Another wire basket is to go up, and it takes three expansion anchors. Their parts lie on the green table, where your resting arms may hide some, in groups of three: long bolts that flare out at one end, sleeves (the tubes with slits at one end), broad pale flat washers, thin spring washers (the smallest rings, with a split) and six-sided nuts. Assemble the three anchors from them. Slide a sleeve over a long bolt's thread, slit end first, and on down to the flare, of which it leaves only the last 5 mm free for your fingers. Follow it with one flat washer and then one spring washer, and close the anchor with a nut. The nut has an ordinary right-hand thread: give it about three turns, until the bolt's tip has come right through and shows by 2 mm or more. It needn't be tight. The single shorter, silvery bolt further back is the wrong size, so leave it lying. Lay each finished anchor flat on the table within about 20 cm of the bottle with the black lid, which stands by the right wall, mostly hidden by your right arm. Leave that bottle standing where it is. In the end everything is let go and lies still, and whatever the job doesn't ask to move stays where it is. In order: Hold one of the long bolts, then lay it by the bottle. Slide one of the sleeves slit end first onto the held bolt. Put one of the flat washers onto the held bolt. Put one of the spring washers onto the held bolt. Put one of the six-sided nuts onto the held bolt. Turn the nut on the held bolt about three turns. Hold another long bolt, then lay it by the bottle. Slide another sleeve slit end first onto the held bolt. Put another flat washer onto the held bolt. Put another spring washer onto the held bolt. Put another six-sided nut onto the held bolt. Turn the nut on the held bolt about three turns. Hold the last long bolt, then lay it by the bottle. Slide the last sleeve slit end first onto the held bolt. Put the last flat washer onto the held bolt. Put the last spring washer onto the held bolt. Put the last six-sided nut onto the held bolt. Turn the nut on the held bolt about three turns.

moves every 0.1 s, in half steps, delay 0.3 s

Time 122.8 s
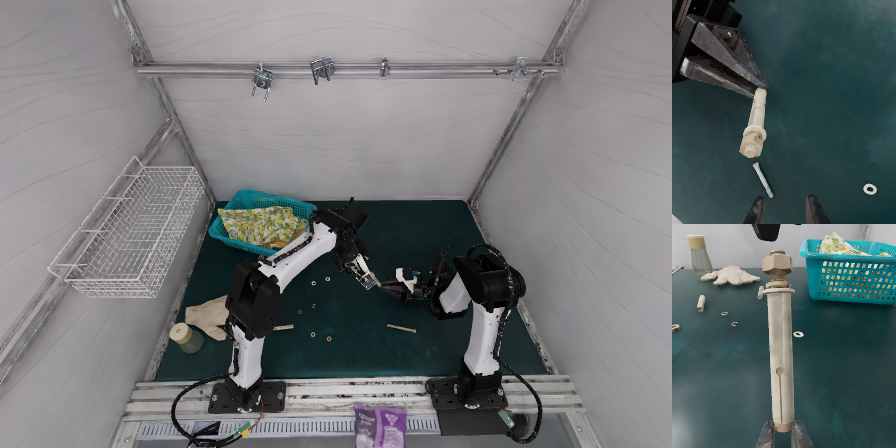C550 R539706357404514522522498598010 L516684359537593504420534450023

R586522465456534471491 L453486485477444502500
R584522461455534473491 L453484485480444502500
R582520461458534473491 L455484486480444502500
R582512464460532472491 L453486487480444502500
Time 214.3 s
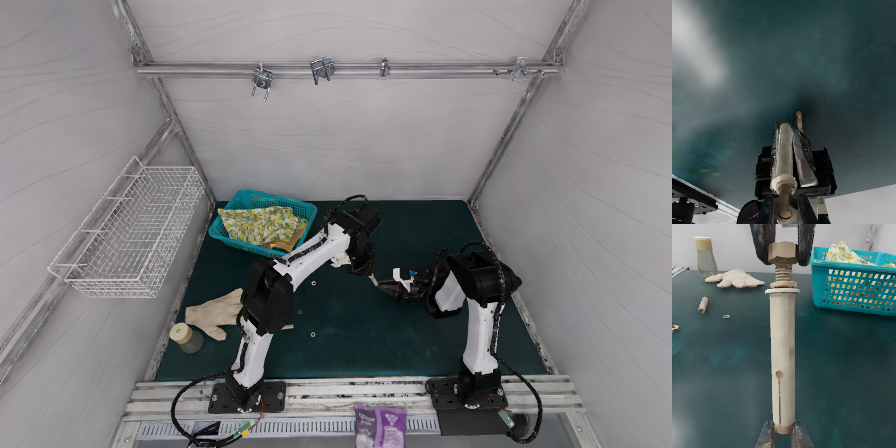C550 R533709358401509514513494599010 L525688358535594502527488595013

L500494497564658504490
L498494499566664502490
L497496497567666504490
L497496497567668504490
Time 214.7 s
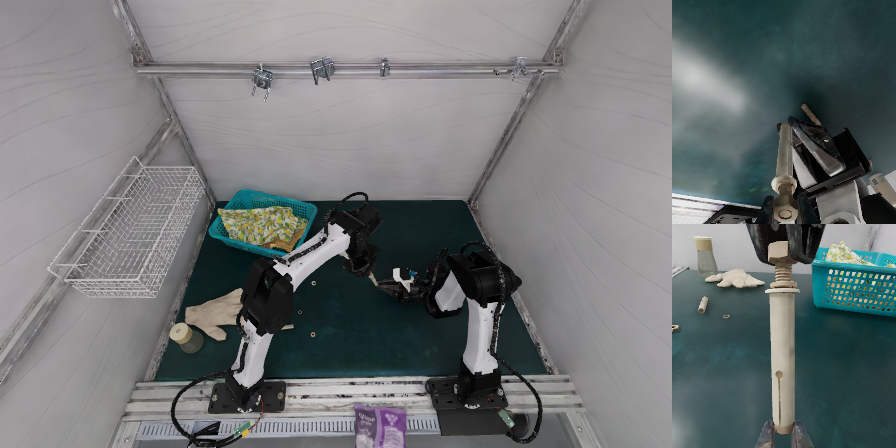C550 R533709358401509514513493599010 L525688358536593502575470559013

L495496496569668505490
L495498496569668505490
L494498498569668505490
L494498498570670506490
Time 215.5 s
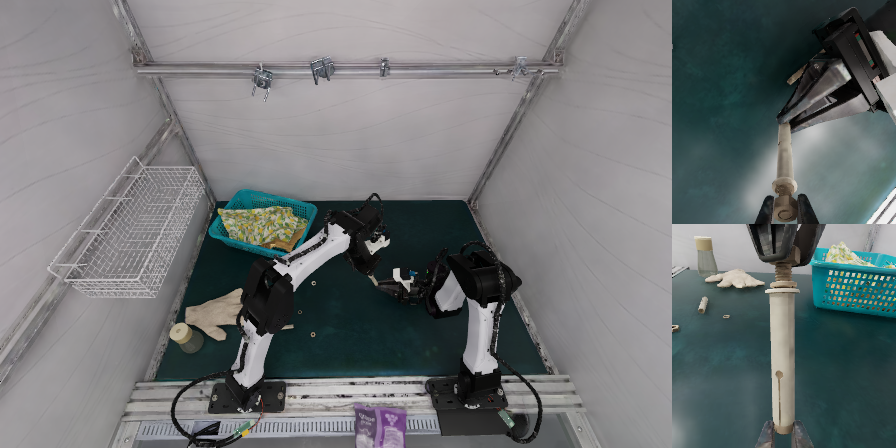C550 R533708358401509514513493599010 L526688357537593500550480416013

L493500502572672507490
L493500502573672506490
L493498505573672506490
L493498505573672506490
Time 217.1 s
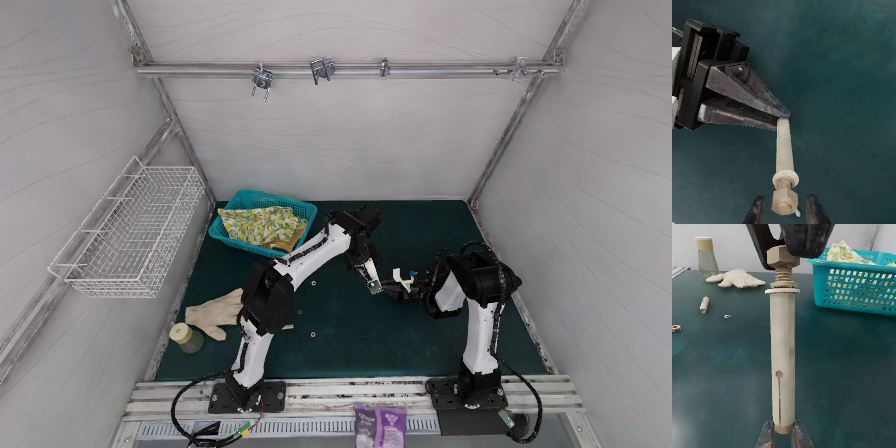C550 R533709358401509514513494599010 L525688358534594502410533471023

hold
hold
hold
hold
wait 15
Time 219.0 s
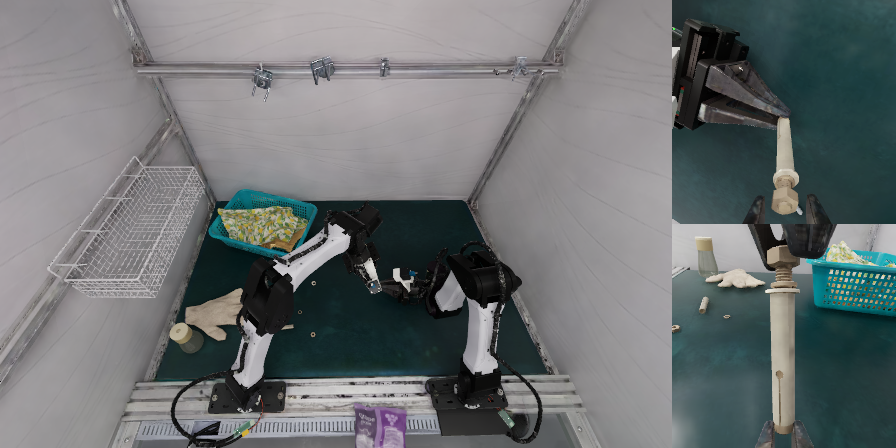C550 R533709358401509514513494599010 L525688358535594502410534472023

hold
L500500500480456499500
L498502499463412498500
L498502499450376498500
L500502497443356497500
L500502497439348496500
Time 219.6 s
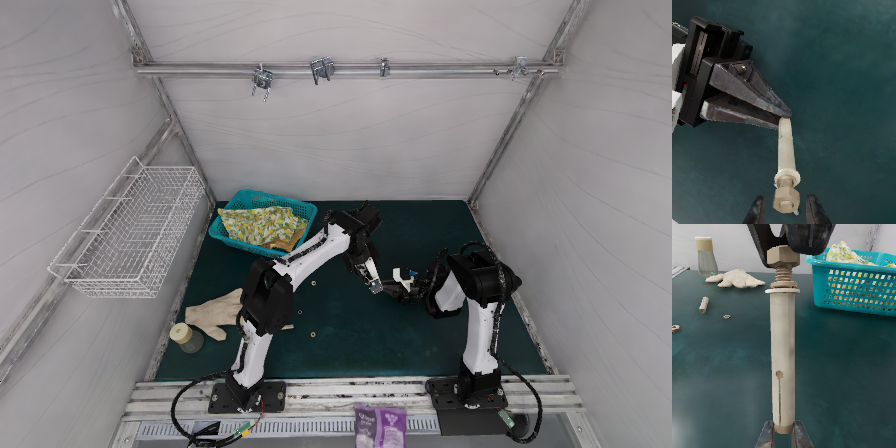C550 R533709358401509514513494599010 L525688358535594502416532457023

L500502497437344497500
L501498498439342496500
L503498497437340495500
L503498497436340496500
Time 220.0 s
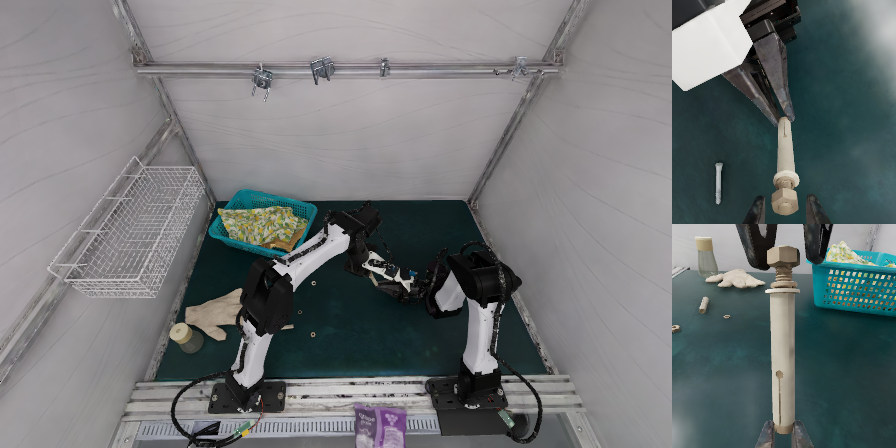C550 R533709358401509514513494599010 L525688357535594501466513407023

L504496498439340496500
L504496501439340496500
L504496501439340496500
L504496501439340496500
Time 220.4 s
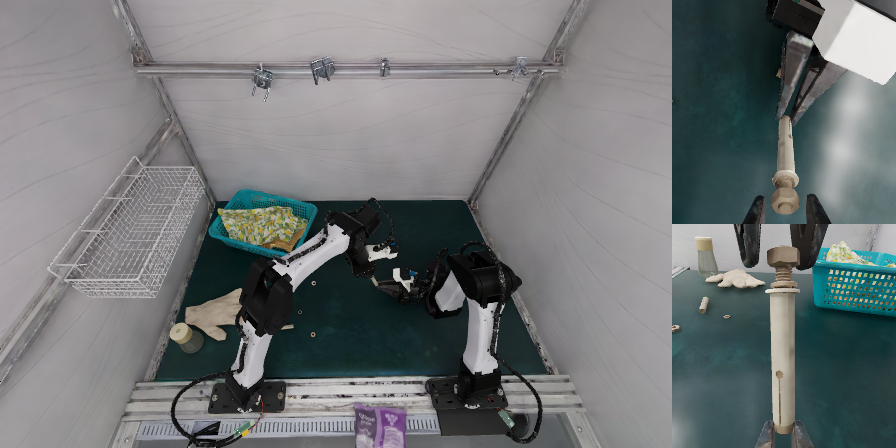C550 R533709358401509514513494599010 L525688357536593500541484410023

L507496501439340496500
L506496502440340497500
L506498502440340497500
L505498504439342499500
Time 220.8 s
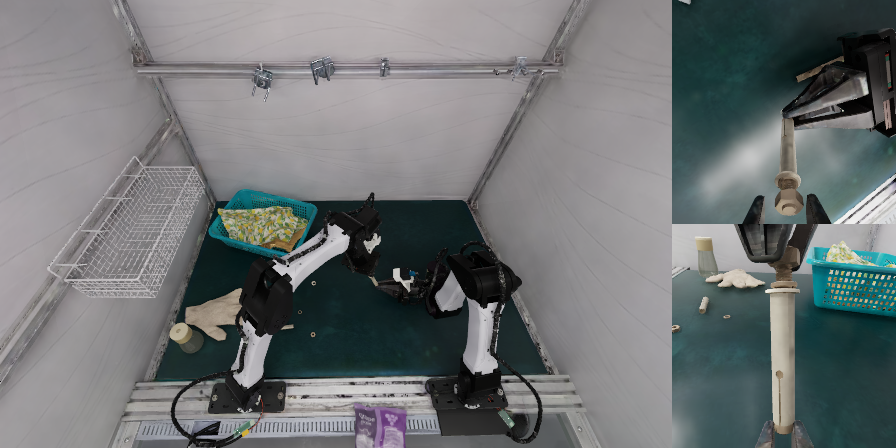C550 R533709358401509514513494599010 L525688356536593500589465472023

L503498505439342499500
L503498505439340499500
L506498505439340499500
L506498505457384501477
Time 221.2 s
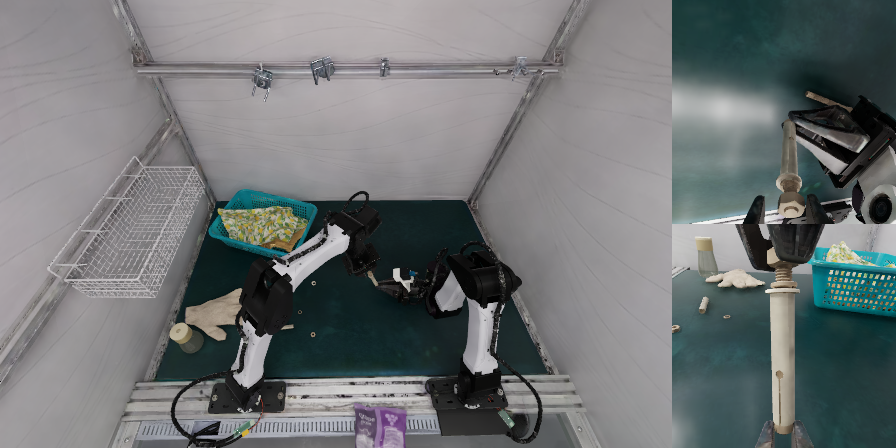C550 R533709358401509514513494599010 L525688357537593500579468552023

L505498507476428501477
L502498504489464501489
L502498504496482502489
L500500503499490504489
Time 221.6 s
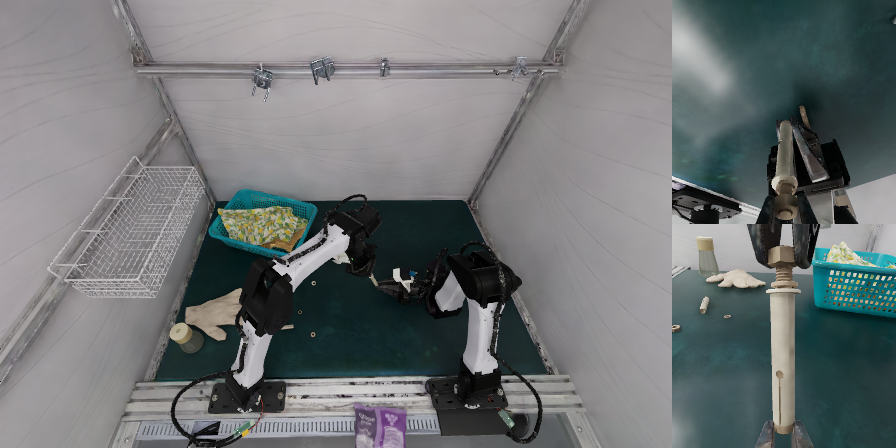C550 R533708358401509513513493599010 L526688357537593501533486593012

L502500501519538505490
L500498503537586505490
L500498503553626505490
L502498501561646504490
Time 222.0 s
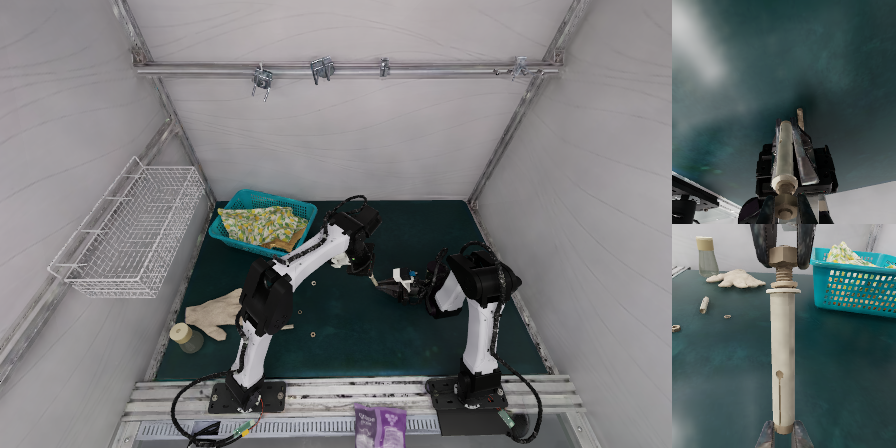C550 R533708358401509513513493599010 L526688357537593501532486594012

L500500503566656505490
L500500503569662505490
L499502502570666506490
L497502500570666506490
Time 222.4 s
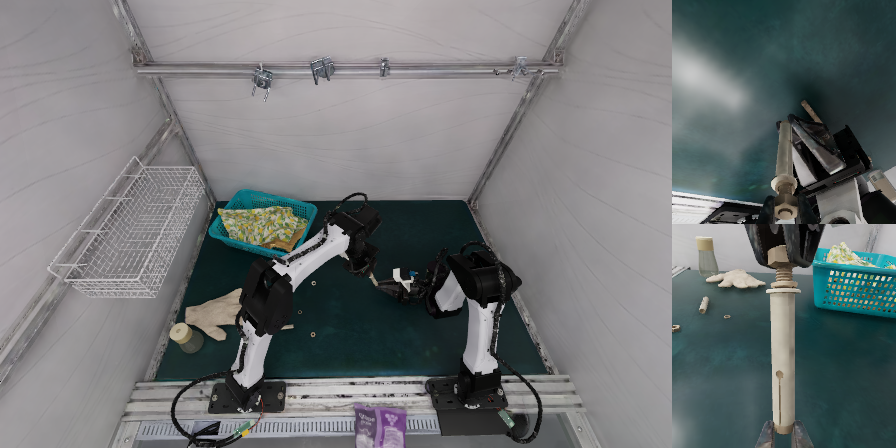C550 R533708358401509513513493599010 L526688357537593501575469559012

L496502502570668506490
L496504502572668507490
L496504502572668507490
L496504502572668507490
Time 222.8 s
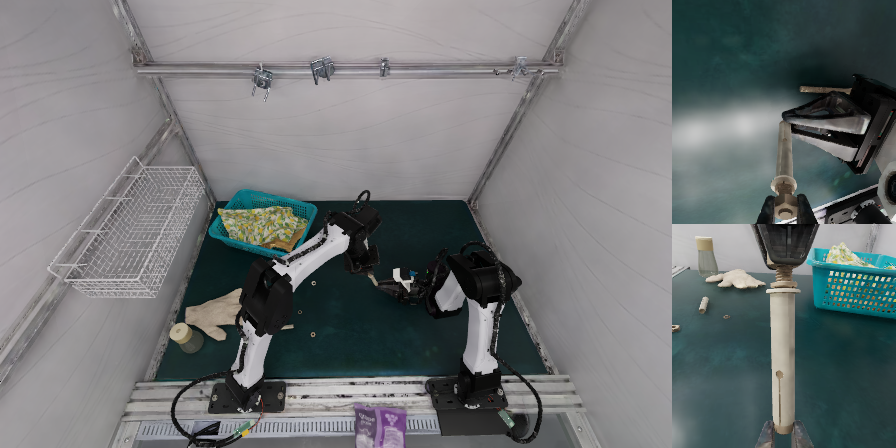C550 R533708358401509514513492599010 L526688357538593501591463482012

L495504503572670507490
L495504503572670507490
L495504503572670507490
L496504505572672507490
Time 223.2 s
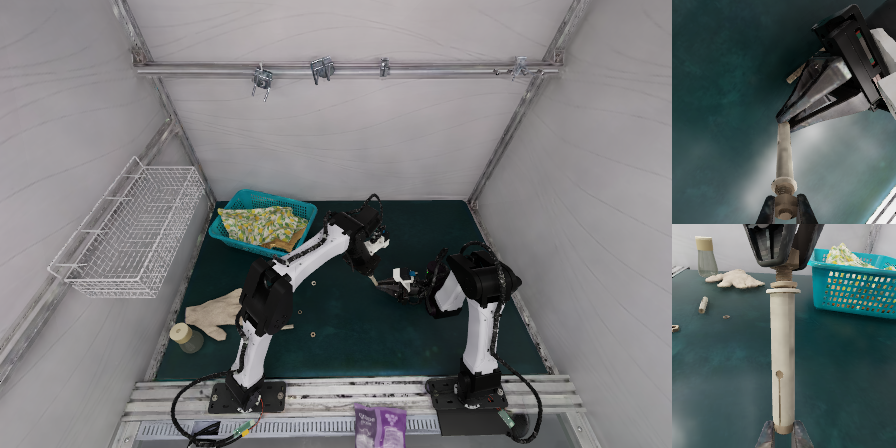C550 R533708358401509514513492599010 L526688357538593500550480416012

L496504505572672507490
L496504505573672509490
L499504504573672509490
L499504504573674509490
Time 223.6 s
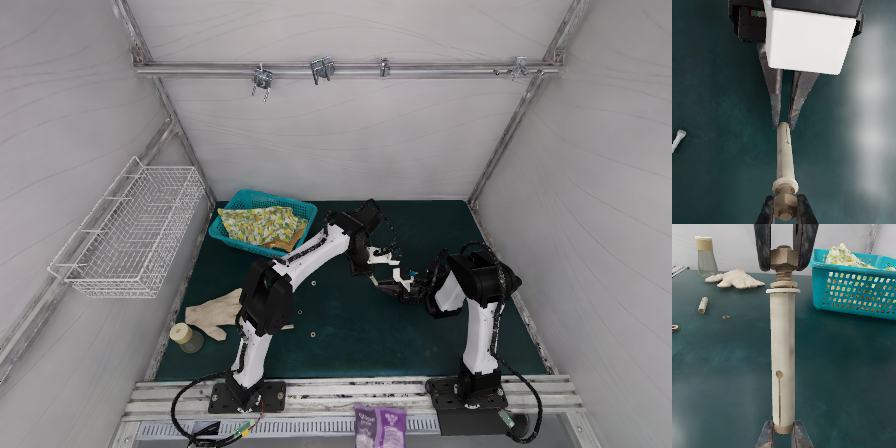C550 R533708358401509514513492599010 L525688357537593500477509403012

L498504506555630506490
L496502507537586505490
L498502506522548505490
L501502506513528503490
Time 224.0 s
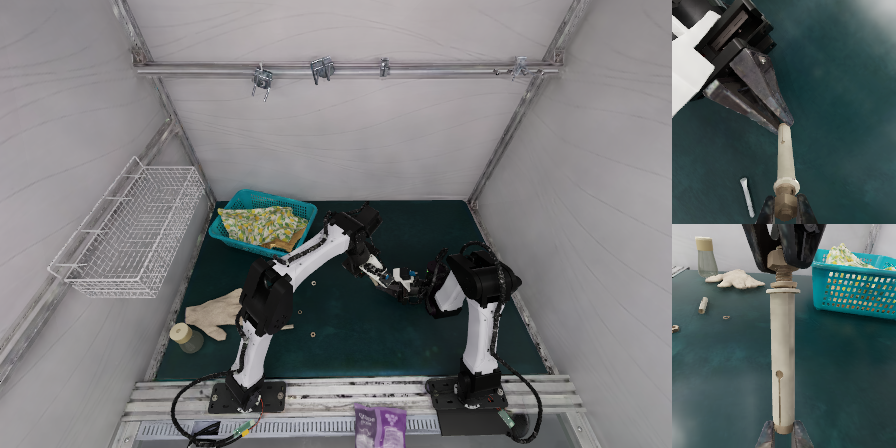C550 R533708358401509514513492599010 L525688357536593500420531449012

L501502506510516503514
L499502507507512504512
L501502506506508502510
L501502506504506501500
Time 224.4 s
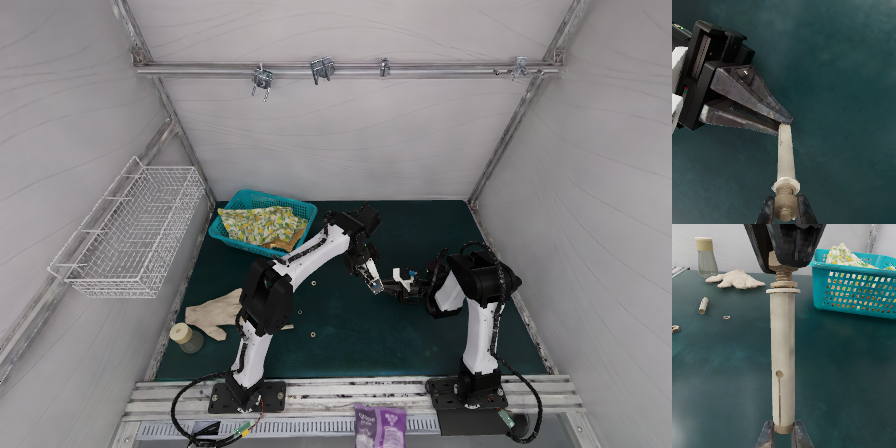C550 R533709358401509513513494599010 L525688357536593501412534467018

R499496502 L500506503
R500496500 L502506501
R499496502 L500506500
R499496502 L500506500
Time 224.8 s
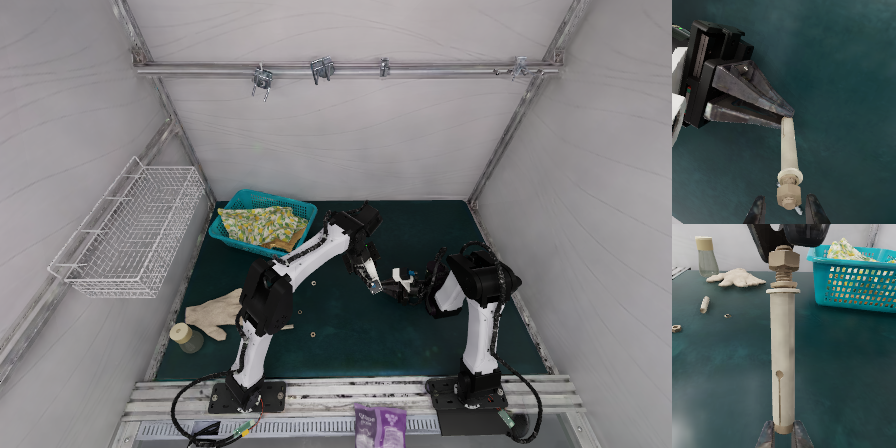C550 R533709358401510513513495599010 L525688358535593502411535471023

R499496502 L500506500
L501506498
L501506498
L500506500
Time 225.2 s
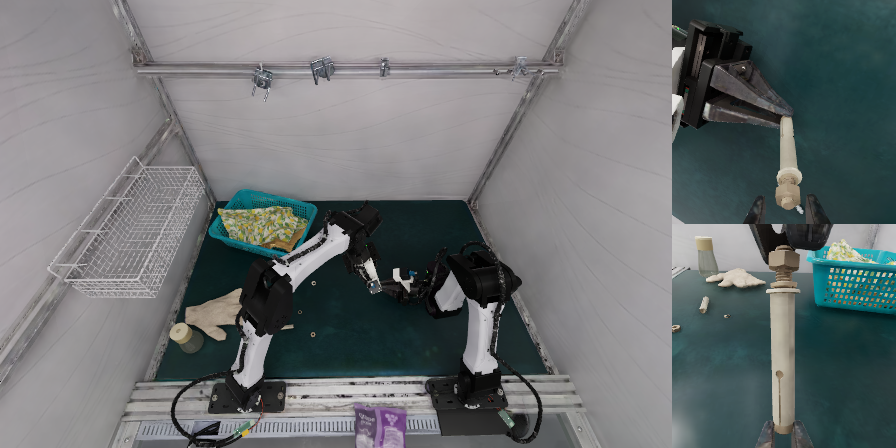C550 R533709358401509514513494599010 L525688358535594502411535471023

L500506500
L500506500
L501504498
L500504500
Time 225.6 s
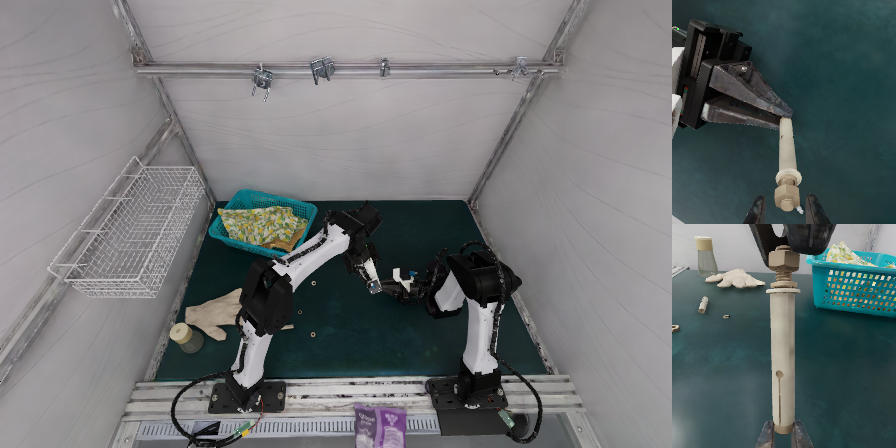C550 R533709358401509514513493599010 L525688358535594502411534471023

hold
hold
hold
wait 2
L494484498
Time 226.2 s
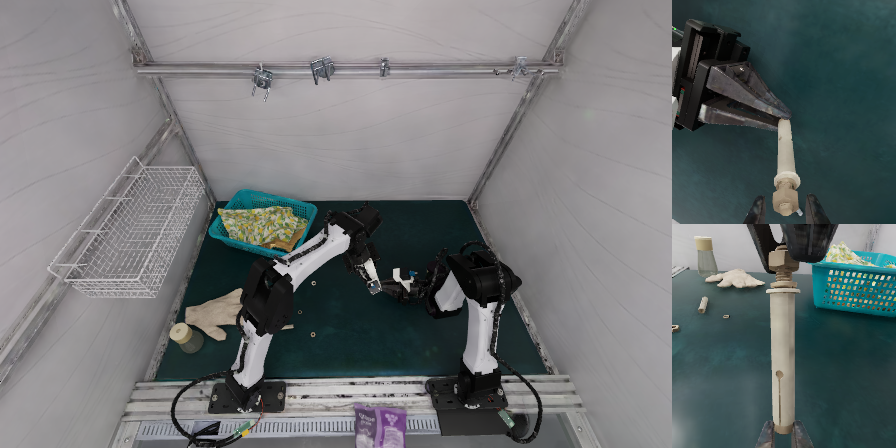C550 R533709358401509514513493599010 L525688358535594502410534471023

L488468498
L484452497
L478444498
L470458493494484501500
L463472488487470503500
R525494495491512492491 L462478484483458502500
R550486490482522485491 L461476481483450502500
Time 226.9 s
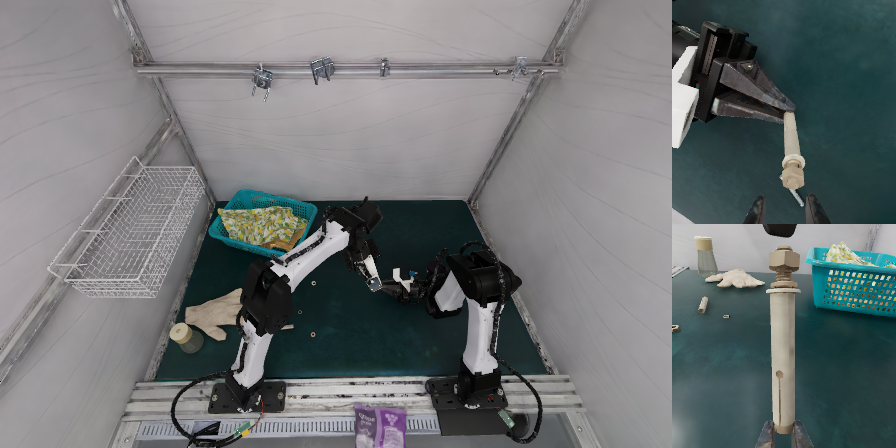C550 R533709358401509514513493599010 L524683358535594502411534470023

R570478485477532478491 L459476477483446502500
R577472488478534474491 L458476478483444502500
R577490483469534472491 L458480481483442502500
R577508473460534470491 L459482484483442502500
